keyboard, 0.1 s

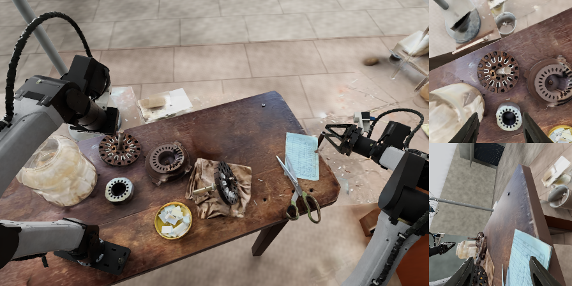R 383 698 508, -76 18 62, 32 94 12, 62. L -293 551 419, -11 90 42, 99 13 -4, 49. Camera 772, 0 83 55, 100 0 0

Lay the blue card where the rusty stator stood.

R> d4 f11 w2 k2 e1 j2 x1
